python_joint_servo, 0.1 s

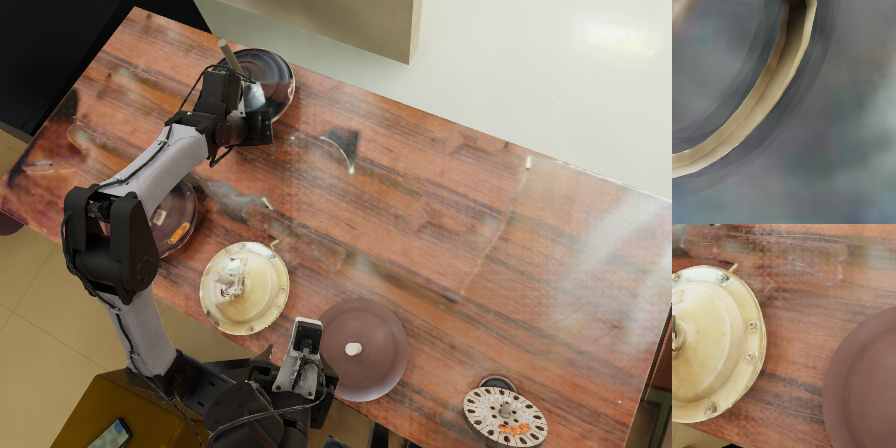R joints 59 52 57 -57 15 44, 160 -13 224, 52 37 -77, 24 -93 -28, 67. L joints 13 126 94 -29 -7 -13, 513 337 41, 43 23 -87, 46 -89 -1, 92. Camera 236 -127 851, 19 22 -96, 44 -89 -12
right.servo_j([1.026, 0.903, 0.994, -0.996, 0.266, 0.774])
right.gripper.move(0.067)
left.servo_j([0.220, 2.202, 1.637, -0.500, -0.125, -0.235])
left.gripper.move(0.092)

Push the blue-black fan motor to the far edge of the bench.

right.servo_j([1.026, 0.903, 0.995, -0.996, 0.266, 0.774])
right.gripper.move(0.066)
left.servo_j([0.270, 2.265, 1.731, -0.421, -0.114, -0.225])
